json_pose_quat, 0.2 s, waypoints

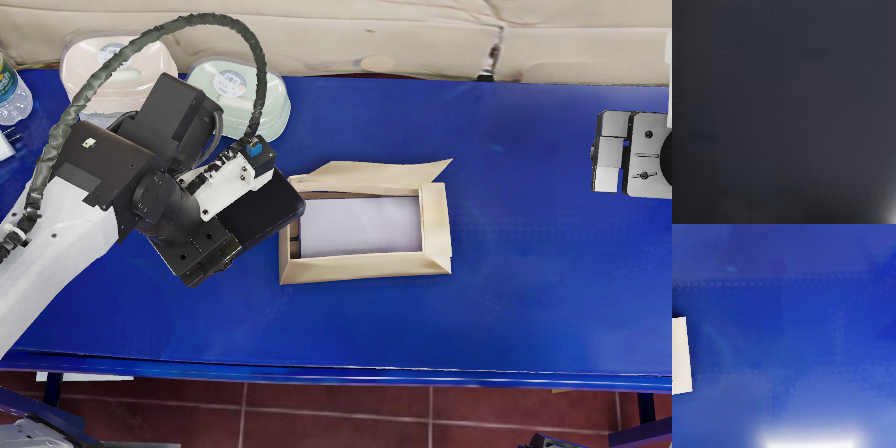R 274 -298 306, 44 -1 -90, -3 -100 0, 93. L 246 118 136, 13 -15 -98, -76 -65 0, 74. Camera -26 -35 917, 35 1 -94, 4 -100 0
{"right": {"position": [0.274, -0.298, 0.306], "rotation": [0.004, 0.974, -0.014, 0.227], "gripper": 0.093}, "left": {"position": [0.246, 0.118, 0.136], "rotation": [0.040, 0.903, -0.419, 0.090], "gripper": 0.074}}

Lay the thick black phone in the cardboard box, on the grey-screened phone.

{"left": {"position": [0.270, 0.095, 0.148], "rotation": [0.041, 0.816, -0.575, 0.052], "gripper": 0.032}}
